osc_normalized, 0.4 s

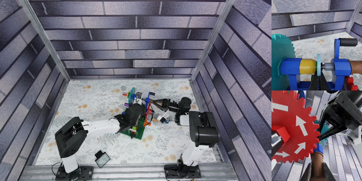R 357 -170 197, 32 95 0, -30 10 95, 22. L 365 -77 199, 90 -32 -29, -33 -94 2, 4. Camera -115 -36 903, 63 -1 -78, -2 -100 0

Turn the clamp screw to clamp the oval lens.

[0.007, 0.017, 0.000, 0.137, 0.412, 0.003, 0.65, 0.000, 0.000, 0.000, 0.000, 0.000, 0.000, 1.00]
